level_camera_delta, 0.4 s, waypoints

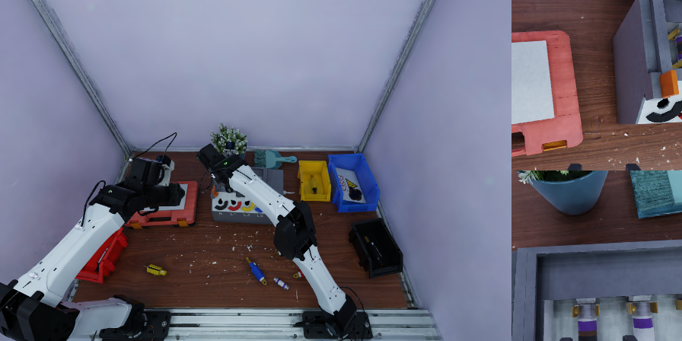R -95 702 565, 6 76 64, 99 3 -12, 30. L -257 644 446, 22 77 60, 97 -19 -11, 26. Camera 877, -1 77 64, 100 1 0

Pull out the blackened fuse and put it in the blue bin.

R493540506495496497499 L500500500500500500500
